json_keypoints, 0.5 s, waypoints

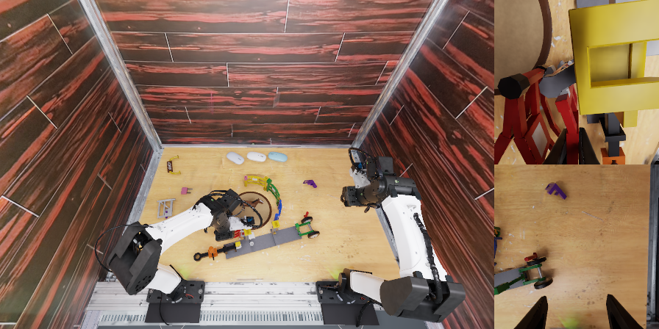R 265 -330 234, 38 0 -92, 0 -100 0, 60. L 191 124 80, 2 -17 -99, -99 -15 0, 9. Camera -114 51 911, 62 0 -78, 0 -100 0
{"right": {"points": [219.1, -329.5, 345.1, 264.7, -289.8, 234.0, 264.9, -369.6, 234.2]}, "left": {"points": [188.2, 144.3, 198.7, 176.6, 121.7, 80.5, 205.2, 126.0, 80.4]}}

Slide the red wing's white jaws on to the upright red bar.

{"right": {"points": [219.3, -329.6, 345.2, 264.7, -289.6, 234.1, 264.9, -369.8, 234.3]}, "left": {"points": [199.1, 145.6, 198.5, 189.6, 124.9, 80.2, 209.6, 125.5, 80.2]}}
